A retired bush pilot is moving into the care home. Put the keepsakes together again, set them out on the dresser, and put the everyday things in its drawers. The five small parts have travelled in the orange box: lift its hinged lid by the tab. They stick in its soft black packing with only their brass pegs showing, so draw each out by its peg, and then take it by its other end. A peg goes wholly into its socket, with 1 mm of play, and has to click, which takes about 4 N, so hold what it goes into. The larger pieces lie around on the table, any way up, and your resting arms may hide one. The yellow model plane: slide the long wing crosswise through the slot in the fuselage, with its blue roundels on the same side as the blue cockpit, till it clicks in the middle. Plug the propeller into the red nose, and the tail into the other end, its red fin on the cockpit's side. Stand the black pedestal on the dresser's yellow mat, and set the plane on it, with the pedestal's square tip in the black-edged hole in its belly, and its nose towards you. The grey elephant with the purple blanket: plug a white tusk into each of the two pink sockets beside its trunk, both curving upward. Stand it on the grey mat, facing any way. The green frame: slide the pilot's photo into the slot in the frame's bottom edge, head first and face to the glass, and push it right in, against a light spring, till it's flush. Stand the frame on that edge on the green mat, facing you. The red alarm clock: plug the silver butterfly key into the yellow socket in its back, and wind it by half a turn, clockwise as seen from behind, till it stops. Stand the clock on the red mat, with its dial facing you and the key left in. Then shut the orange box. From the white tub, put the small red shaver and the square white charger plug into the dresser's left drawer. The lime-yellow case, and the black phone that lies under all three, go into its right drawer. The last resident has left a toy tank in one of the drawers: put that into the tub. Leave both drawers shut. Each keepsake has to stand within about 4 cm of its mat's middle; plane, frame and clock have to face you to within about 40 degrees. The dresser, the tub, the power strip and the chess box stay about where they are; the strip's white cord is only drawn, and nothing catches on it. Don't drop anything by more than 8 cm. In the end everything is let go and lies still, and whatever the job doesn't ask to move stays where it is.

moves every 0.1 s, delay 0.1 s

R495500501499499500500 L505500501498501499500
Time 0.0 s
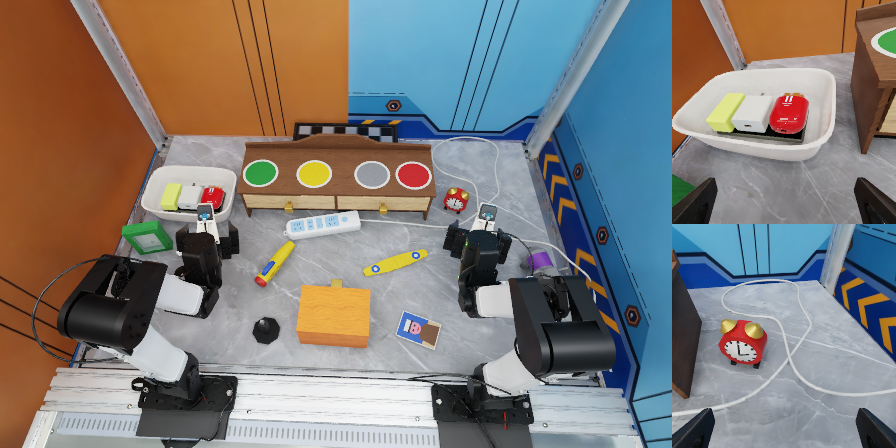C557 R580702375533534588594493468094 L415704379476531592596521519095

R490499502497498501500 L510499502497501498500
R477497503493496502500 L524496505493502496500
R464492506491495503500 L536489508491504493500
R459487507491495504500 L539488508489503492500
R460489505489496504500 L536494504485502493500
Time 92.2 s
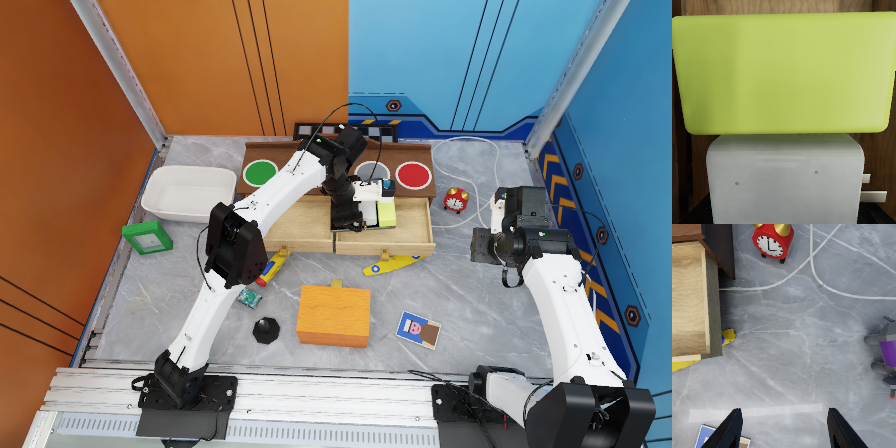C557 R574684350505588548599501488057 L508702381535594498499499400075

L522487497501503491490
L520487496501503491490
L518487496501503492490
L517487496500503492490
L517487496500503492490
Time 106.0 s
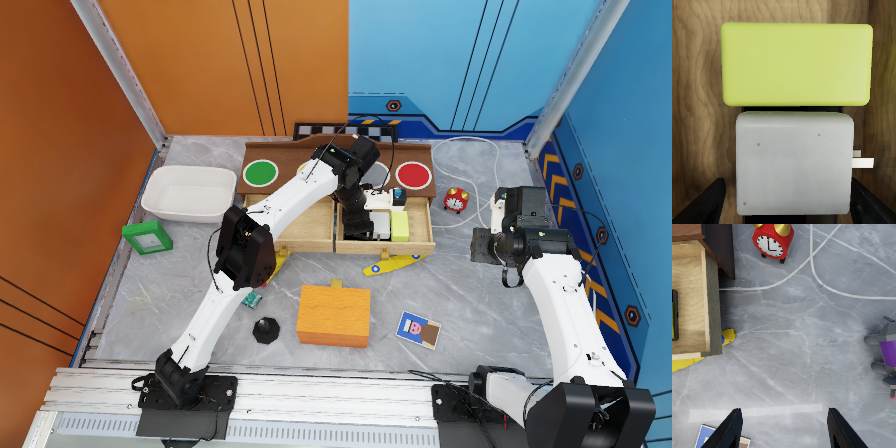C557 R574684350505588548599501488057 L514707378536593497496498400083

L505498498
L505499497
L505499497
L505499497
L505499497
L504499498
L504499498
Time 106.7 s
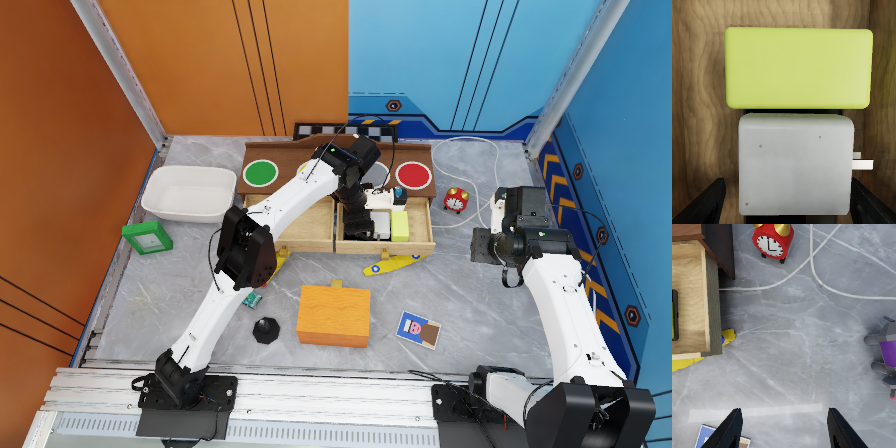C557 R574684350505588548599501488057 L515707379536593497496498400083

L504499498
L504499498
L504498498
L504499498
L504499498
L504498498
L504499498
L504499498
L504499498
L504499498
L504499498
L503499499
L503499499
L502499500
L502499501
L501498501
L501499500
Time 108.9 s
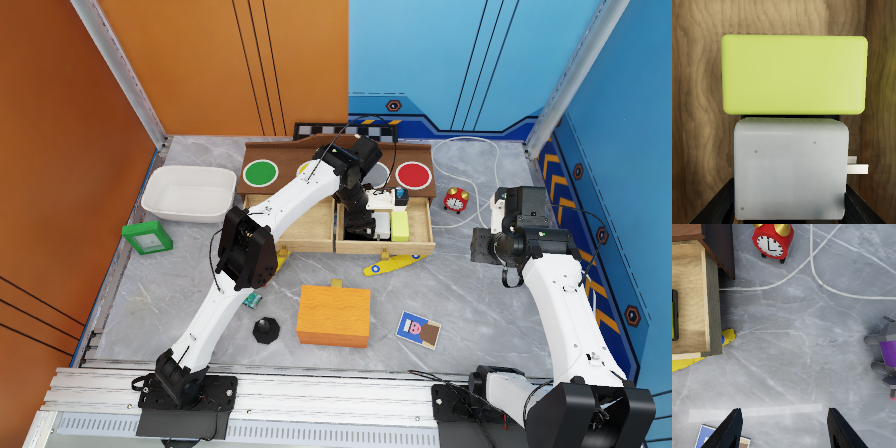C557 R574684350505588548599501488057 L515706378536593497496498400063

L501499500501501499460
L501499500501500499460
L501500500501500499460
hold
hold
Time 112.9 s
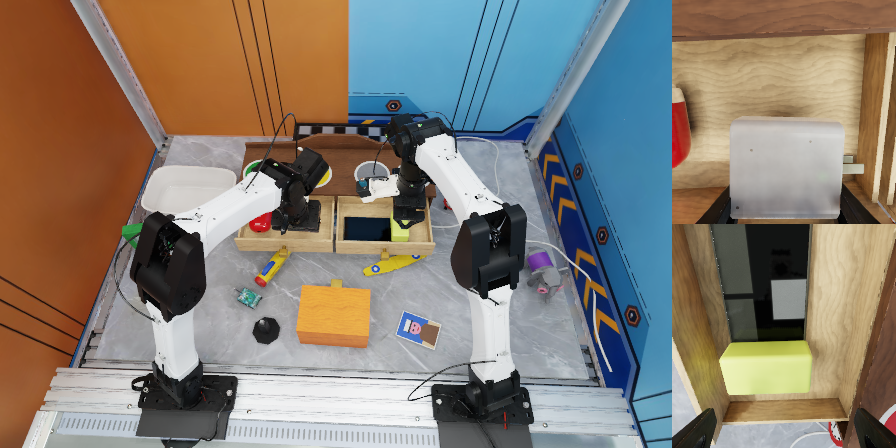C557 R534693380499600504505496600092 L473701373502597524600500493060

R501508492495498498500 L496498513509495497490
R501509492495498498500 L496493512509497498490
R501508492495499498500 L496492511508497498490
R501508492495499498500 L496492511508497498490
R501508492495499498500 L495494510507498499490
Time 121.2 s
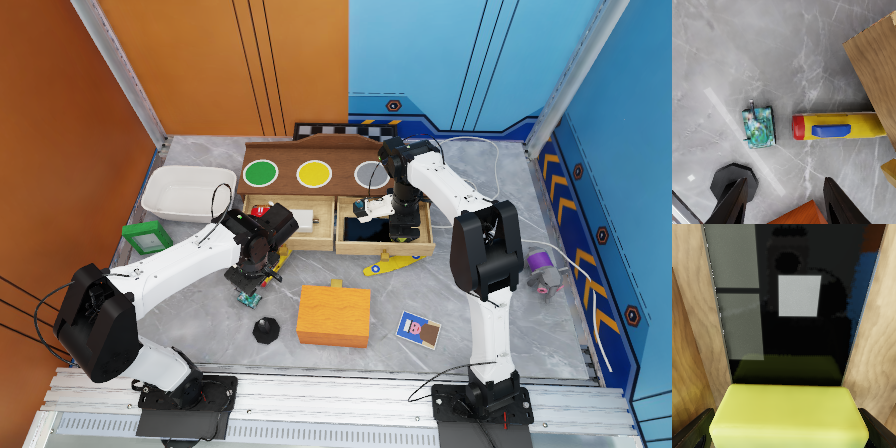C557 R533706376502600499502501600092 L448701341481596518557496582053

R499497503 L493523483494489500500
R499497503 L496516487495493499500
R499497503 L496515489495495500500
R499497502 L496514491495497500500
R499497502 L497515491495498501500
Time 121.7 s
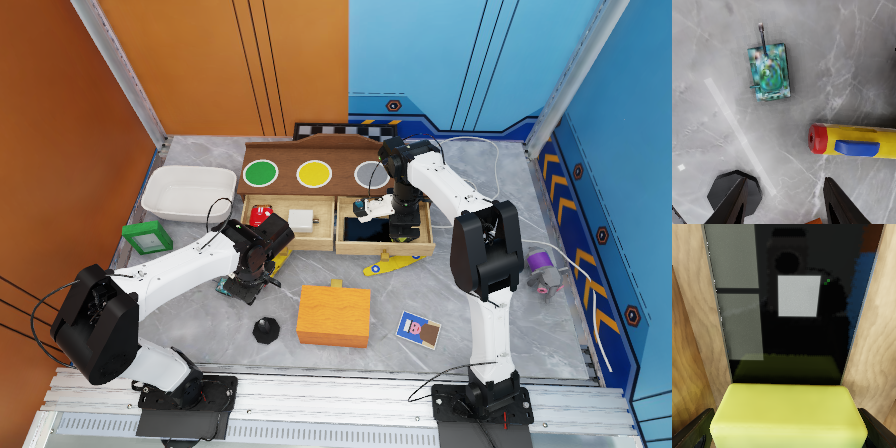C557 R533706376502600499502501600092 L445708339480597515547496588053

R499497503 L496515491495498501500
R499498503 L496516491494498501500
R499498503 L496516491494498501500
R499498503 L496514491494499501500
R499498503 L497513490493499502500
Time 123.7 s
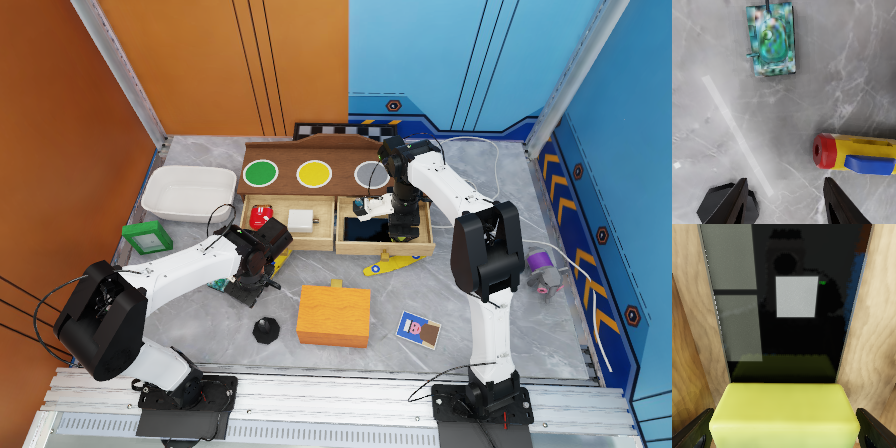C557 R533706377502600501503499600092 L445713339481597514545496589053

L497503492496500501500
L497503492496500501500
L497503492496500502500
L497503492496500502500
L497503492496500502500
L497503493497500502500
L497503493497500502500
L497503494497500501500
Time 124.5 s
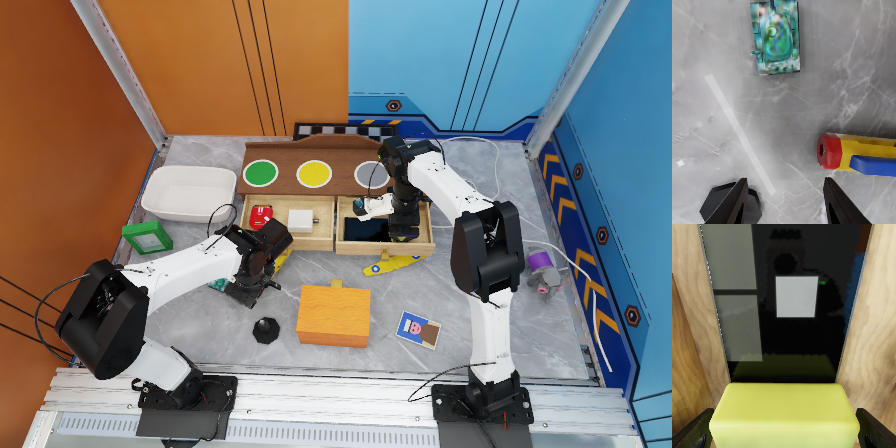C557 R533706377502600501503499600092 L444713338481597513545497589053

L497503494497500501500
L497503494497500501500
R500500501500500500460 L493500496497500501514
R500500501500500500460 L489498498497499501514
R500500501500500500460 L477493504497497501508
R500500500500500500460 L468488510498496501500
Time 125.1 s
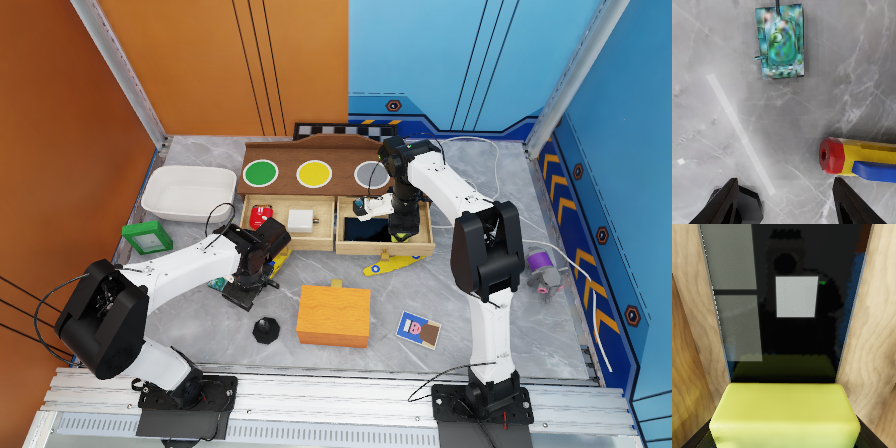C557 R533706377502600501503499600074 L443713338480597511543499590065

R500500501500500500460 L465484513499497501500
R500499500 L464485517500498500500
R500498500 L464489519500499500500
L473493514
R502494500 L484503509500503500500
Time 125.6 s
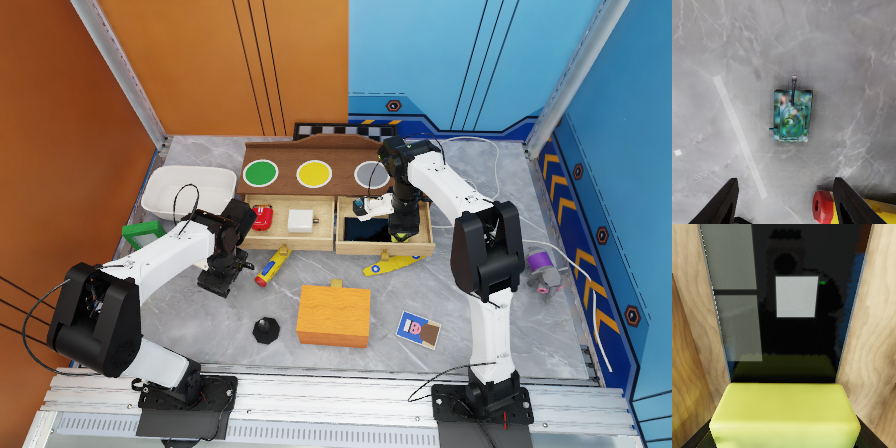C557 R533706377502600501503499600074 L428711344478597507533501594066

R504490500 L492512507501504500500
R511489500 L496513506501504500500
R517489499 L497511504
R521491498 L499506504
R523495498 L499503504
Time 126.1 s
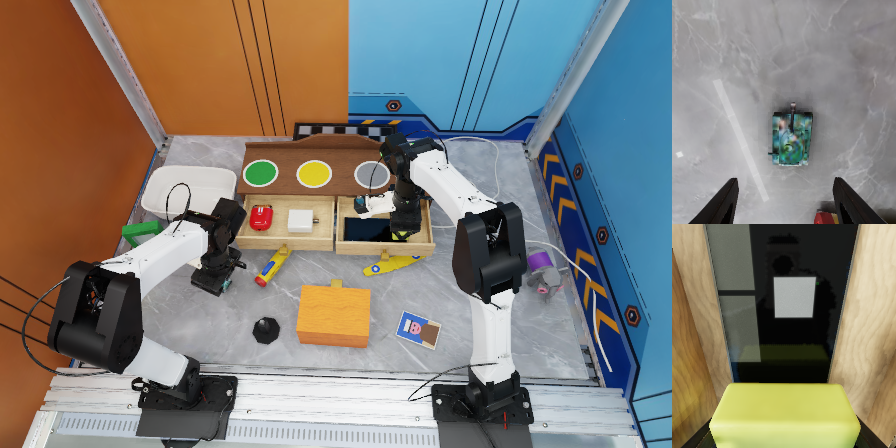C557 R534703377501600503503497600074 L425713346479597507535501594066

R521500496498499498490 L499503502
R517504494497498498490 L499503501
R514504494497498498490 L499503501
R514503496497499499490 L499503500
R515502497 L499503500
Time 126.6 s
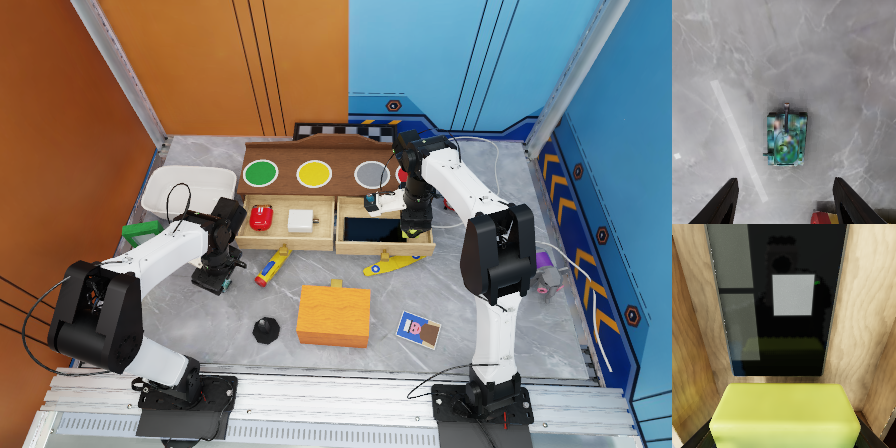C557 R539702377502600503503497600074 L425713346479597508536500593066

R515502496 L499503500
R513502495 L499503500
R509502495 L498503500
R507502496 L499502500
R506503496
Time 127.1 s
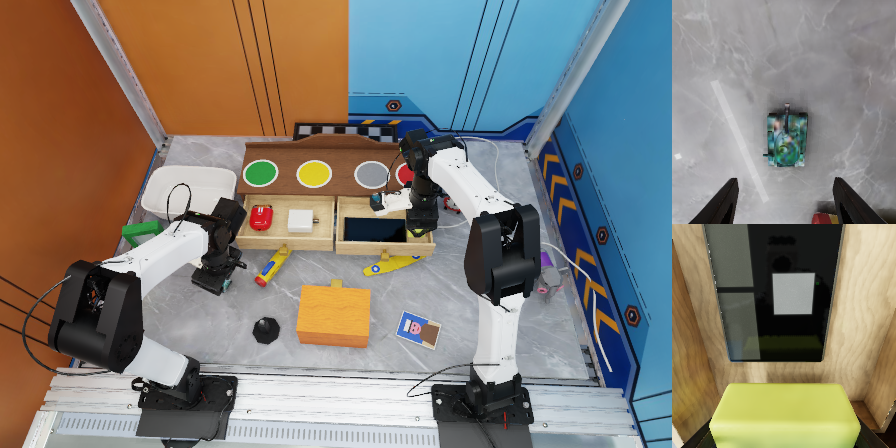C557 R542701377502600503503497600074 L425714346479597508536500593066

R506503496
R506503496
R506503496
R506503496
R506503496
R505503496
R502501496
R501500497
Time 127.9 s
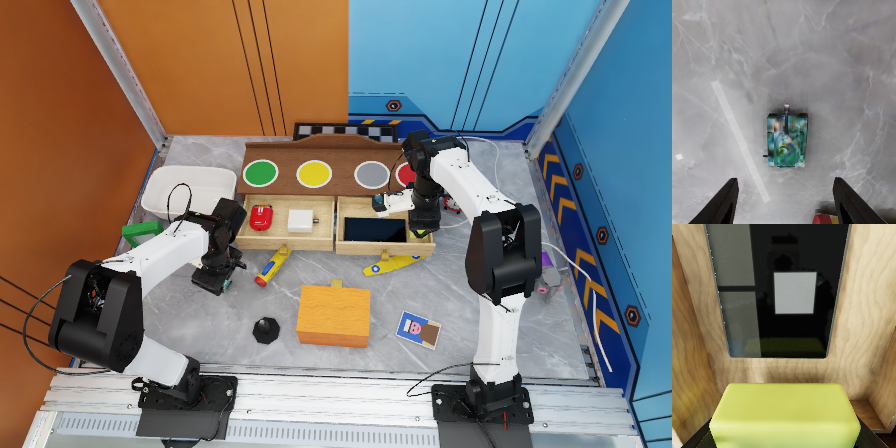C557 R544702377502600502503498600074 L425714346479597508537500593066

R500500498
R500500497
R500500497
R500500498
R500500498
hold
hold
hold
R500500498
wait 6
R499501500
hold
R500504500
R500507501
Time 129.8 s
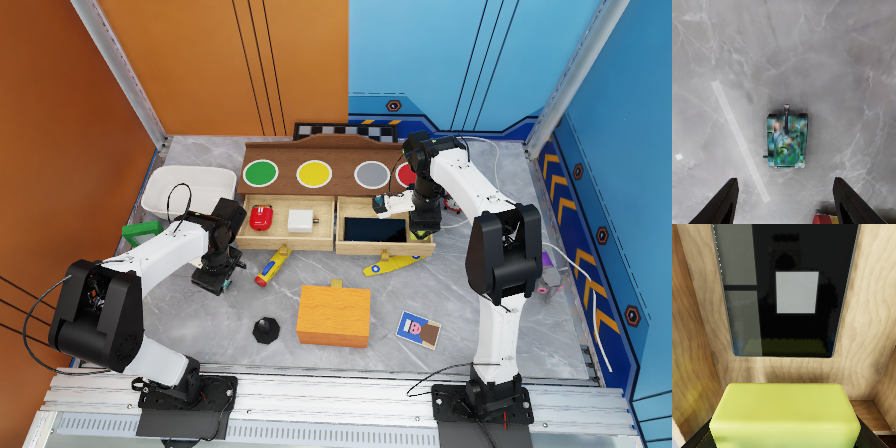C557 R544702376502600501503499600074 L425714346479597508537500593066

R499508501
R498508504
R498508506
R498508507
R498509507
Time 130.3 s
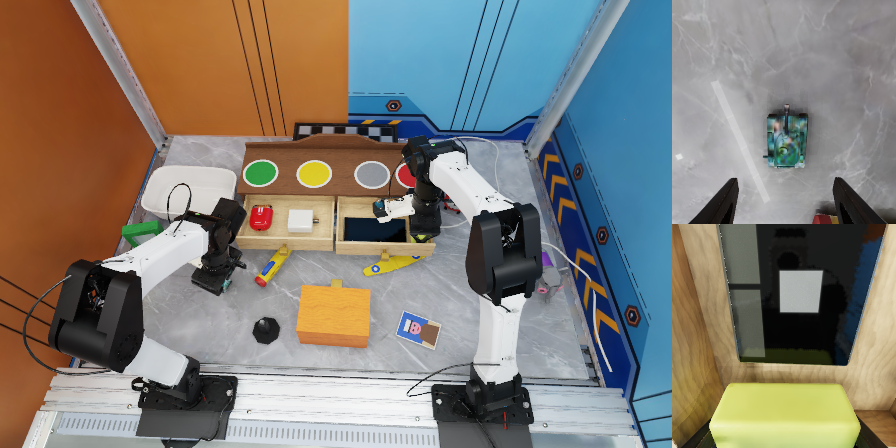C557 R545705375503600499503501600074 L425714346479597508537500593066

R498510507
R498510506
R498510506
R498511507
R498511507
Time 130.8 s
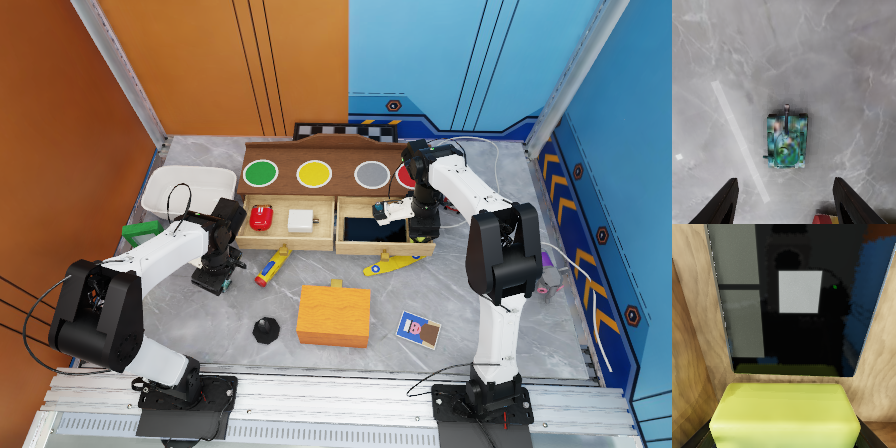C557 R544707375503600499502501600074 L425714346479597508537500593066

R499512507
R499513506
R500500500500500500490
hold
hold
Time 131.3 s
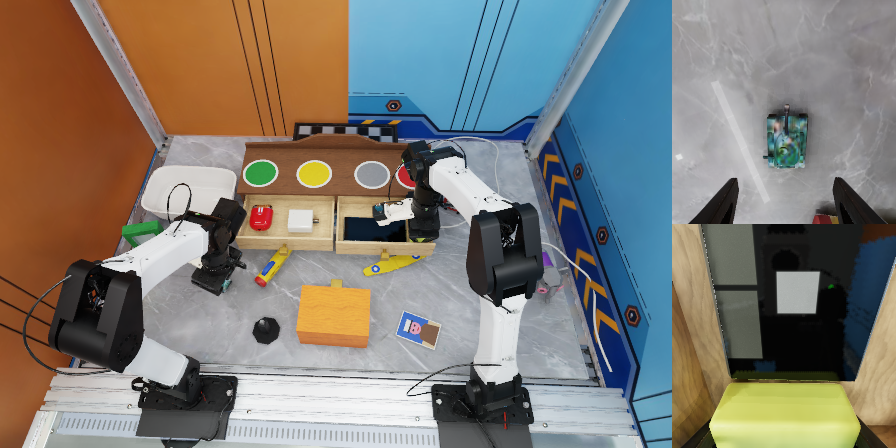C557 R544708375502600501502499600074 L425714346479597508537500593066

hold
R500500500500500500514 L499503501
R500500500500500500512 L498505501501500501500
R500500500500500500510 L495514502502500503500
R500500498 L493521502503501505500
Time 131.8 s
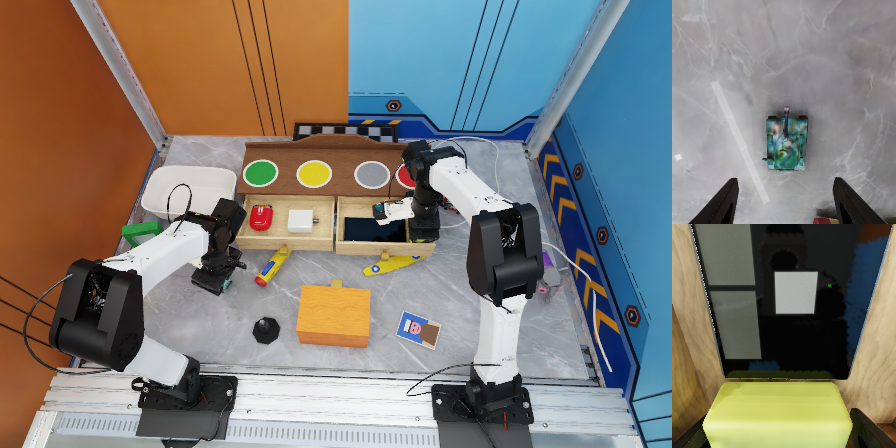C557 R545708376502600502503498600085 L424715346478597508536500593066

R500496500 L493525504503501504500
R500492501 L494524507503501503500
R500481501 L497516509504501501500
R500475502 L498509509504501500500
R499477503 L500504508503501500500
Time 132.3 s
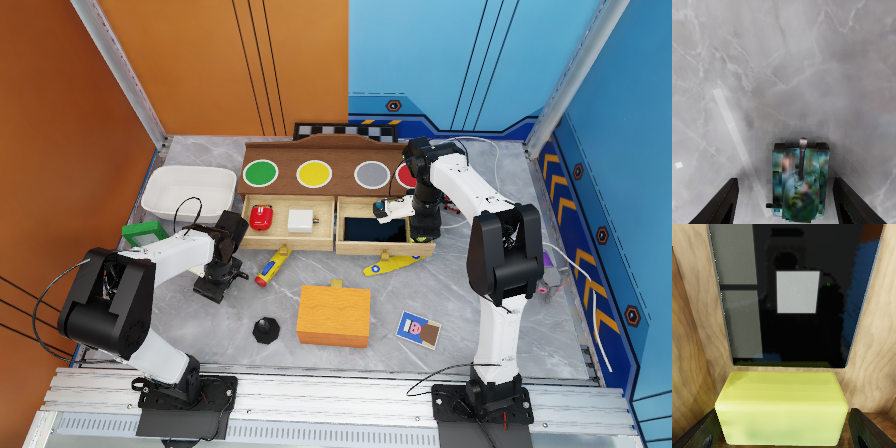C557 R545704375502600501502499600085 L422724346474596508536502593066

R500480502 L500501505
R500484500 L500501503
R500486501 L500500502
R500488501 L500500502
R499490502 L500500502
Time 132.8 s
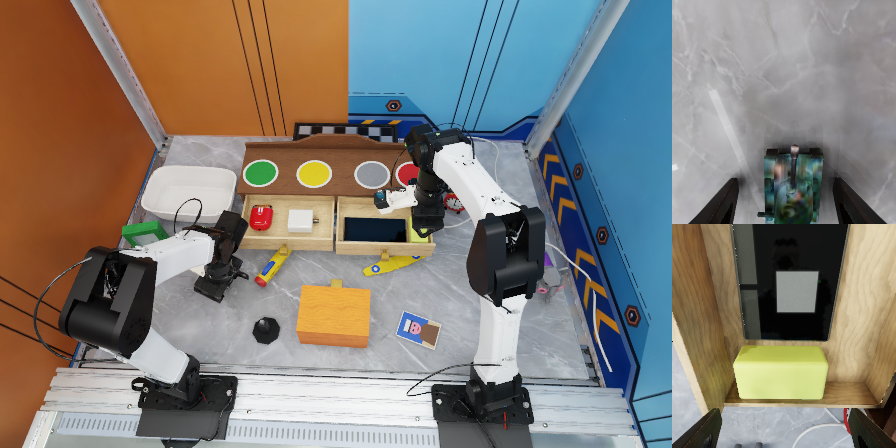C557 R545696375502600501502499600085 L422724347474596510536500593066

R499492503 L500500502
R499495503
R499496504
R499496504
R498496505
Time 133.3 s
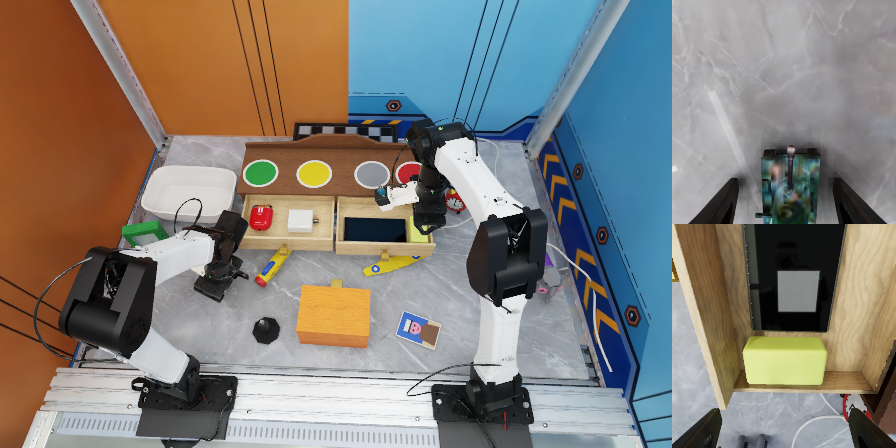C557 R545692375502600500502500600085 L422724347474596510537500593066

R498500505
R499503504
R499504505
R498504505
R498504506
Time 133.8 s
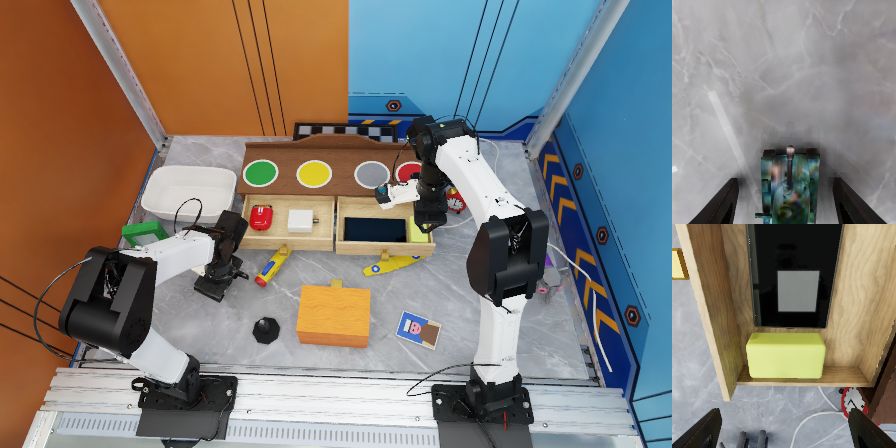C557 R545691375502600500502500600085 L422724347474596511537500593066

R498504506
R498504506
R498504506
R498504506
R498504506
R498504506
R498505506
R499506505
R499506504
R499506504
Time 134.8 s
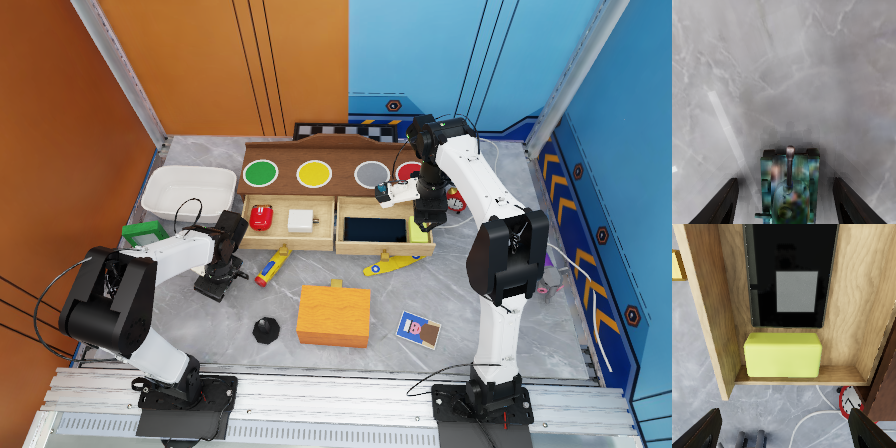C557 R545690375502600501502499600085 L422724347474596511537500593066

R499506504
R499506503
R499506503
R499506503
R499506503
R499506503
R499506503
R499505503
R500503502
R500501501
hold
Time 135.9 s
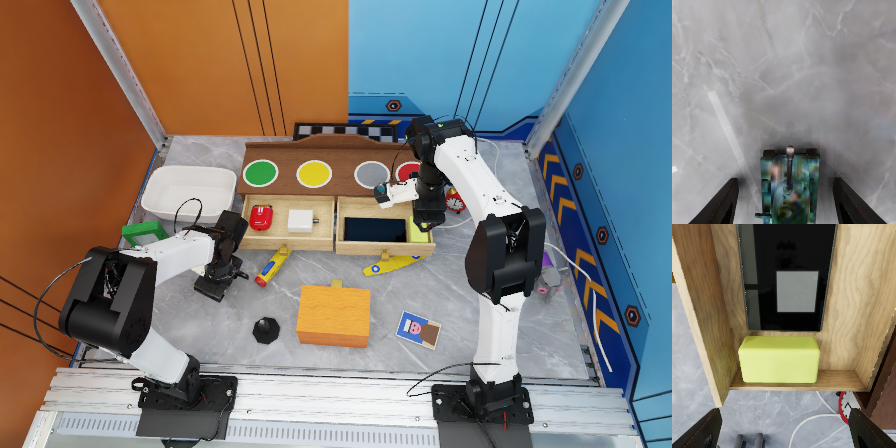C557 R544692376502600501502499600085 L422724347474596511537500593066

hold
L500500500500500500460
L500500500500500500460
L501500500500500499460
L502500501501500499467
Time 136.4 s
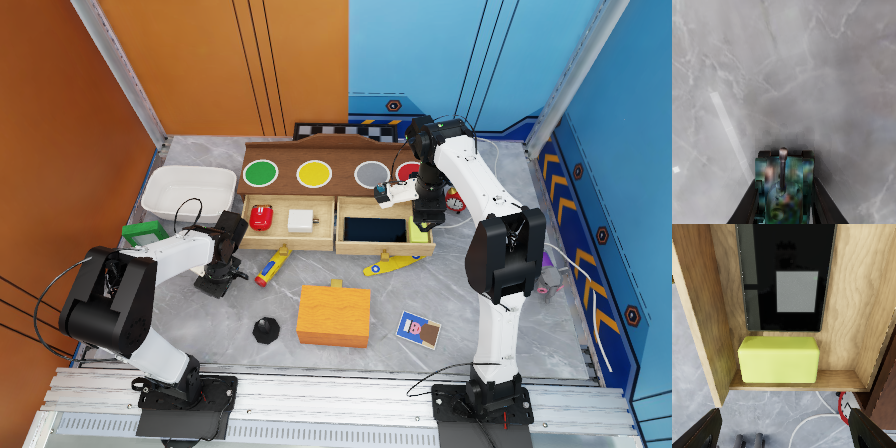C557 R544692376502600501502499600085 L421724347473596510537501593034

L502500501501500499467
L502500501501500499467
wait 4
L501497500
L501495500
L501483501
L500471502
L493456511500501499490
L485445518499502499490
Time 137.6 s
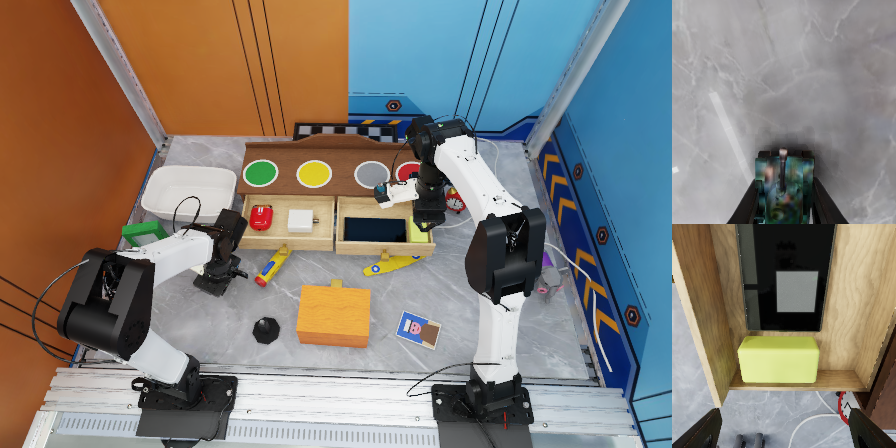C557 R545692376502600501502499600085 L421721348473596511537499593034

L476445527497504499490
L472449530495507498490
L477463531493509498490
L484478529491511498490
L491487527491511498490
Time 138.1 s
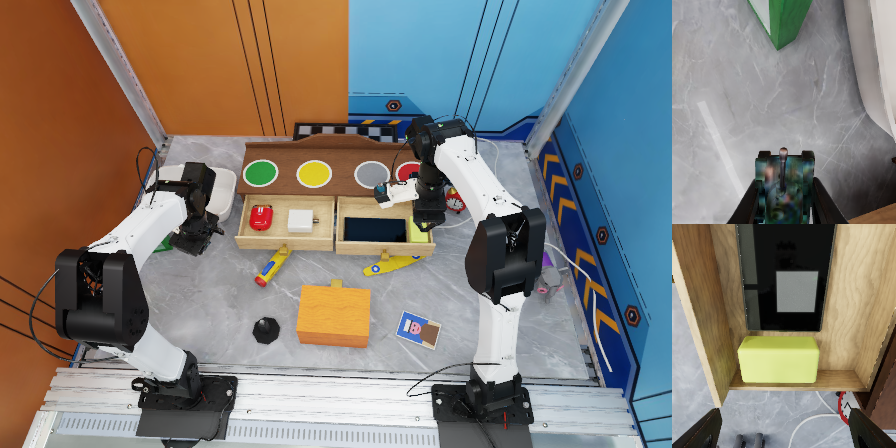C557 R545692376502600501502499600085 L411702366474595516537495593034

L496491517493509498490
L496489521495508497490
L496489526496508497490
L494488536498508497490
L496491527498507498490
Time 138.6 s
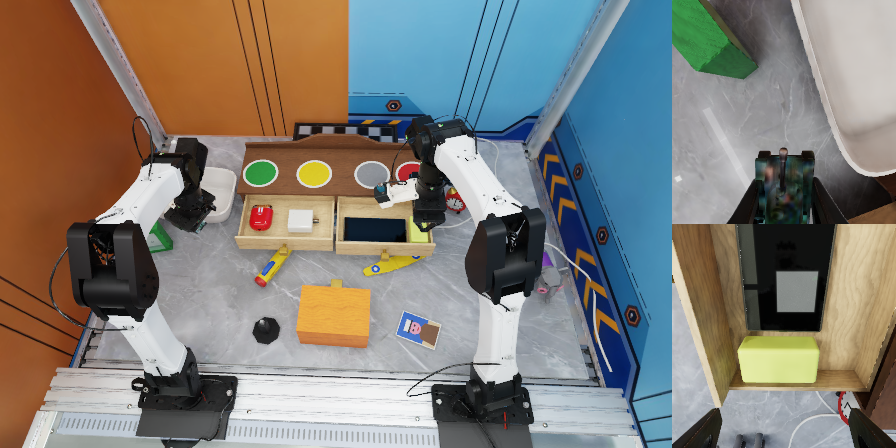C557 R545692376502600501502499600085 L408700379476596514545498589034

L495491525498507498490
L494490527497507498490
L491489535498507497490
L493491526498506497490
L493499522496506497490
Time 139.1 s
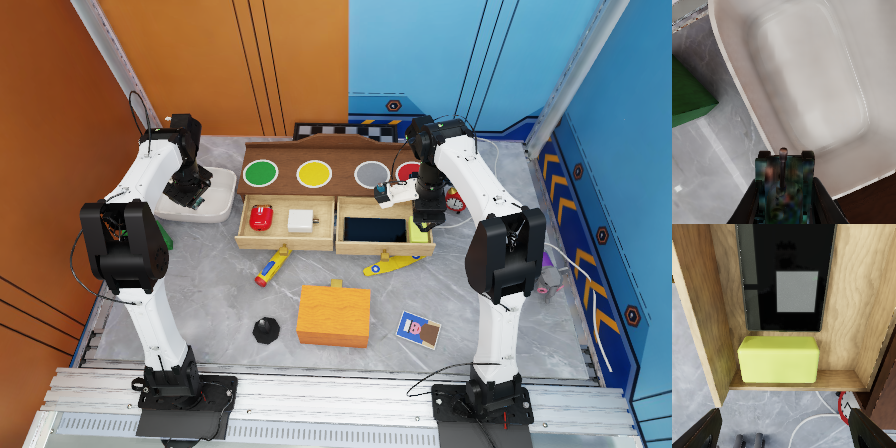C557 R545692376502600501502499600085 L405697394477596517550497586034

L492504522495507497490
L489509531495507497490
L492507520496506497490
L493514514495505497490
L495521510494504497490
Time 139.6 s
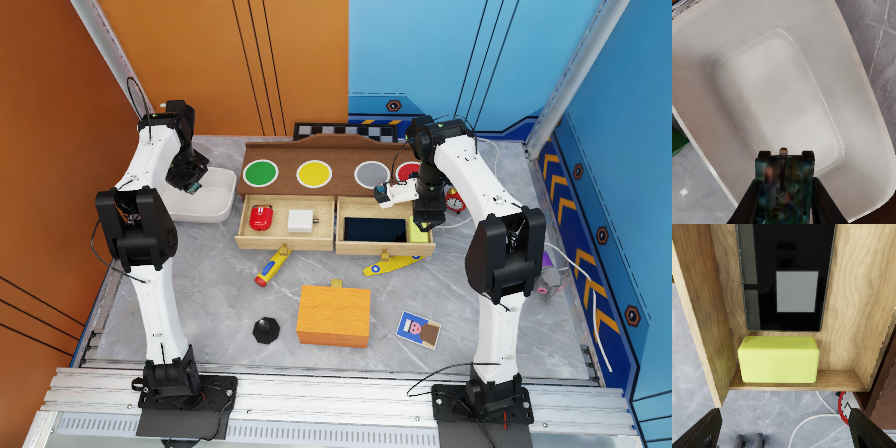C557 R545692376502600501502499600085 L400701407479596516555498584034

L495521514496504497490
L498527508497503497490
L500525502498502497490
L502520502500502498490
L503512503
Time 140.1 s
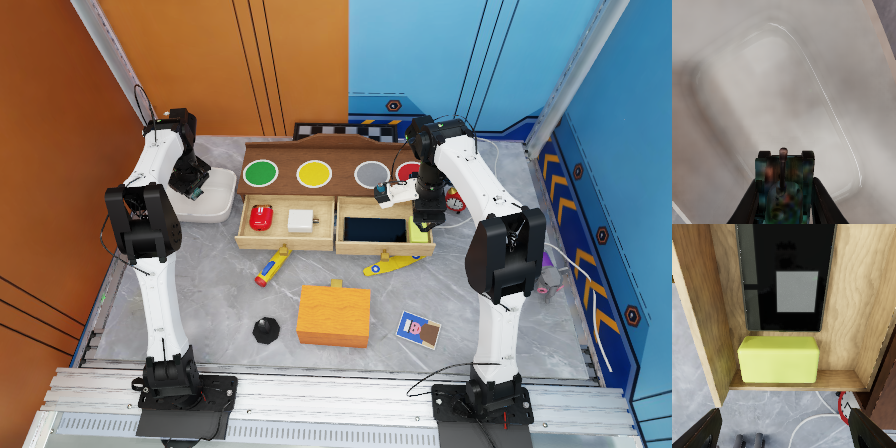C557 R545692376502600501502499600085 L398711409480597511556502583034

L503511504
L503511503
L503512501
L503512500
L503510501
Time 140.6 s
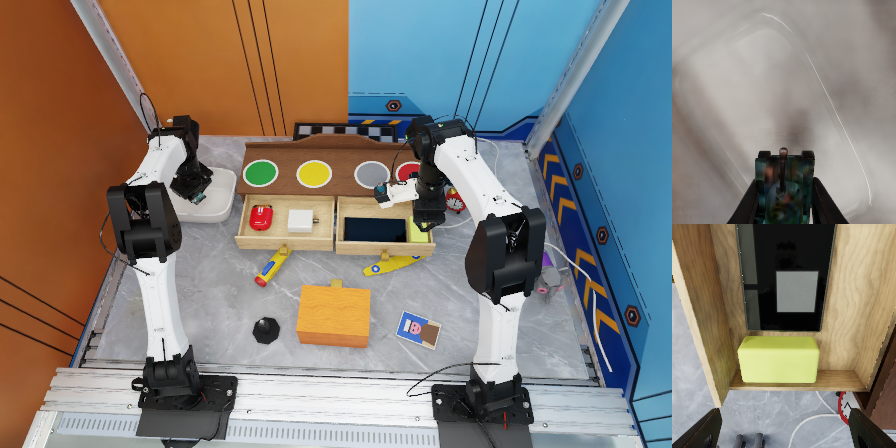C557 R545692376502600501502499600085 L398716410480597512557501582034

L503508502
L503506501
L503508500
L503509499498501498490
L503507499498501498490
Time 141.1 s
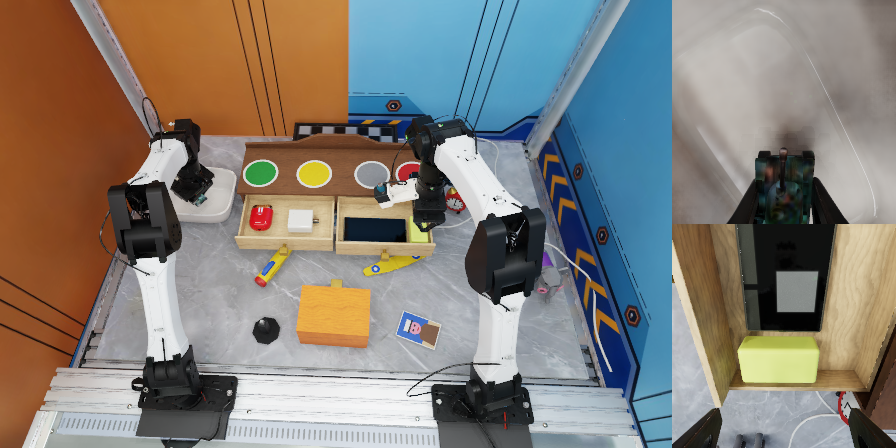C557 R545692376502600501502499600085 L398719410480597513557501582034

L503506499498501498490
L503503499
L503501499
L503501499
L503501499
L503501499
L503501499
L503501499
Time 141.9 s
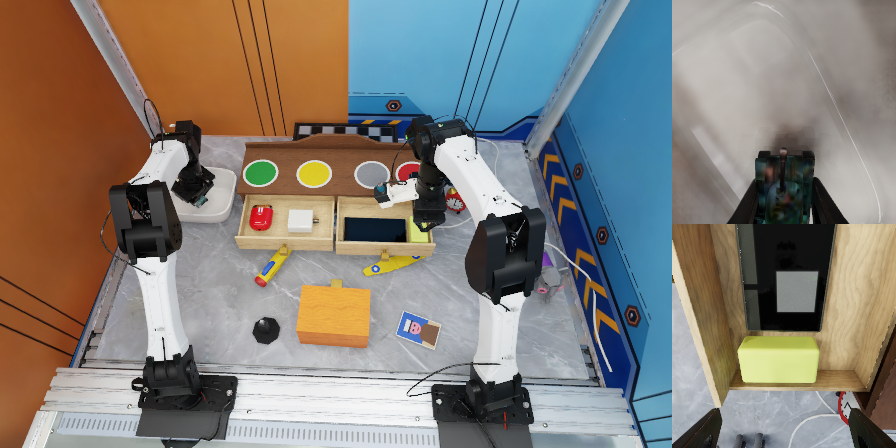C557 R545692376502600501502499600085 L398720410481597512557501582034

L502501499
hold
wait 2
L501501500
L501502500
L501504500
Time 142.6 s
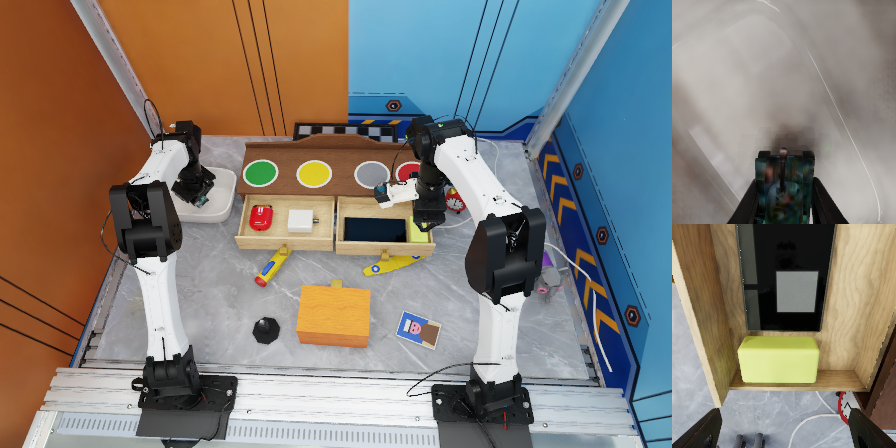C557 R545692376502600501502499600085 L398721410482598512557501582034

L501506501
L501506500
L501508499
L501511499
L501510500
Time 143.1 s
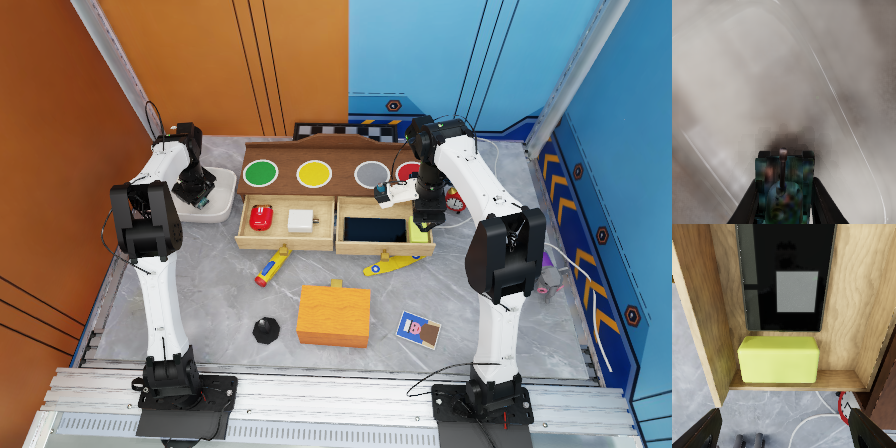C557 R545692376502600501502499600085 L398722410482598512557501582034

L500511500
L500511499
L501511499
L500500500
hold
L500499500
hold
R499499498500502500500 L500499500500500500519
R499498496501503500500 L500499501501500500519
